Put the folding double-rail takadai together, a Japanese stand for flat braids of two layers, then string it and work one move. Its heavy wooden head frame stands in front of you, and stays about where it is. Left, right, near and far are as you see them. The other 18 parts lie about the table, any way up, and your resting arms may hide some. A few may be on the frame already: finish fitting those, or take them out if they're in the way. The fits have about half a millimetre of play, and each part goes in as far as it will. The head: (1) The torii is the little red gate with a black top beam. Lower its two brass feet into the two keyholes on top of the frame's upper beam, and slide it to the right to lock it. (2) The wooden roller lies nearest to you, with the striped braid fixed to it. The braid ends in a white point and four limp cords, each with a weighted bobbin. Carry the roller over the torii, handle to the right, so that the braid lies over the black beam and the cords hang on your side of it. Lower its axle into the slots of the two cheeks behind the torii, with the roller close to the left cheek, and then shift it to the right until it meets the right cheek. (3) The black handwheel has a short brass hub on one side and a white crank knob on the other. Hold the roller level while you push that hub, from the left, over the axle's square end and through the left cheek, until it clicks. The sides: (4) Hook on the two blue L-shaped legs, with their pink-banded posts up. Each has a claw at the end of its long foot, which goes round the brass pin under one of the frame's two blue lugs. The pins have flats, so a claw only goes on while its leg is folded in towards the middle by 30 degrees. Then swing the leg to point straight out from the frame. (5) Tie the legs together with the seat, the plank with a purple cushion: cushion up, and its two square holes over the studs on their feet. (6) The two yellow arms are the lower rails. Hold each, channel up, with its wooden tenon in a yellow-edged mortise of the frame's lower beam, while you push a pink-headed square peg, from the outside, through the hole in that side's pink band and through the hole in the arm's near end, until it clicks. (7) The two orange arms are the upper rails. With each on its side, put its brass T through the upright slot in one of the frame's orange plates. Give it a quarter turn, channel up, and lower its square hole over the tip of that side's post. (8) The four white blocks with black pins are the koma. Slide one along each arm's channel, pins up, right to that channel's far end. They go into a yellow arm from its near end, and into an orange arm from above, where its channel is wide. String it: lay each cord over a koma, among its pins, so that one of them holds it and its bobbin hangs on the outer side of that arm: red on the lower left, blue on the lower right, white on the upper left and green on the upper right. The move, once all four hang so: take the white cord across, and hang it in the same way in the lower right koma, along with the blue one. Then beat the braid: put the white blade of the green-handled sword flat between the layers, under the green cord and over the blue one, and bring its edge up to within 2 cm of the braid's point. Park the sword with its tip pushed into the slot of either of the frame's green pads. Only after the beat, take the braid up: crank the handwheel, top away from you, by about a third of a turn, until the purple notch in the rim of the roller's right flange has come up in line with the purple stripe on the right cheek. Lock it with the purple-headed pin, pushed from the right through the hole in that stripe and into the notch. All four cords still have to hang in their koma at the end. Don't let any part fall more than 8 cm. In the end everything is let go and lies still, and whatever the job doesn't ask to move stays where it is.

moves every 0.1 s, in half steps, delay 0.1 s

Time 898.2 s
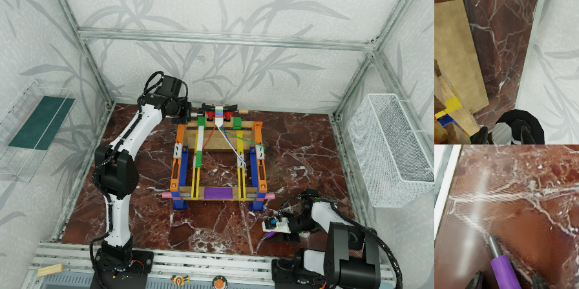C555 R549740318438578497494499600041 L475694424538577551499445584026

R503498503503498497493 L499500496499500501493
R503498500501498499493 L499500496499500501493
R503498500501498499493 L499500496499500501493
R503498500501498499493 L499500496499502501493
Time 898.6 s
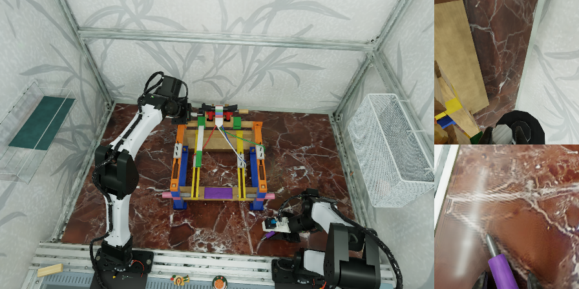C555 R549740318438578497494499600031 L475694424538577551499445584016

R503498500501498499493 L499500496500502500493
R503498500501498499493 L499500496500502500495
R503498500501498499493 L499500496499500499495
R501498501501498499493 L500496497500500500506
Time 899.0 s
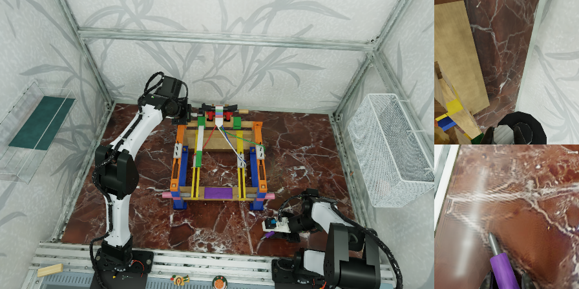C555 R549740318438578497494499600021 L475695424538577551499445584015

R501498501501498499493 L499496496
R503498503501500499493 L499496496
R503498503501500499493 L499496496
R503498503501498499494 L499496496
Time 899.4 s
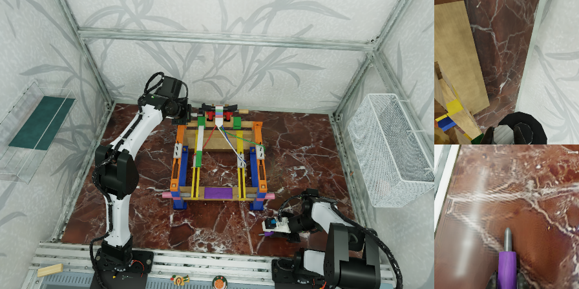C555 R549740318438578497494499600015 L475695424538577551499445584015

R503498503501498499495 L499496496
R503498503501498499495 L500496497
R503498503501498499506 L499494496
L499494496
